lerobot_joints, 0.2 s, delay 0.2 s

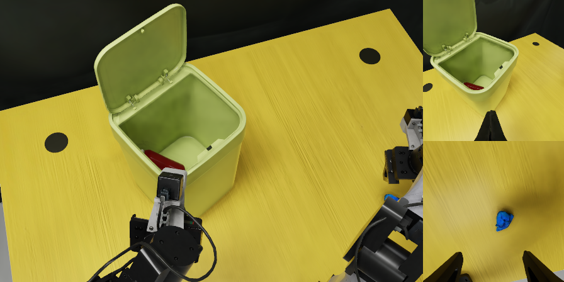R joints -57 92 84 -73 -7 -37, 193 -483 158, 18 -4 -98, -33 -94 -3, 71. L joints -67 61 76 -46 -34 -18, 206 -9 356, 79 -44 -42, -49 -87 -1, 0. Camera -80 32 1054, 46 -16 -87, -32 -95 0
{"right_j1.pos": -56.8, "right_j2.pos": 92.5, "right_j3.pos": 84.0, "right_j4.pos": -73.3, "right_j5.pos": -6.8, "right_j6.pos": -36.8, "right_grip.pos": 77, "left_j1.pos": -67.0, "left_j2.pos": 60.9, "left_j3.pos": 76.3, "left_j4.pos": -45.6, "left_j5.pos": -33.6, "left_j6.pos": -18.3, "left_grip.pos": 0}

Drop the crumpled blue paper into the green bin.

{"right_j1.pos": -57.1, "right_j2.pos": 96.4, "right_j3.pos": 76.8, "right_j4.pos": -65.7, "right_j5.pos": -3.5, "right_j6.pos": -33.4, "right_grip.pos": 76, "left_j1.pos": -67.0, "left_j2.pos": 60.9, "left_j3.pos": 76.3, "left_j4.pos": -45.6, "left_j5.pos": -33.6, "left_j6.pos": -18.3, "left_grip.pos": 0}
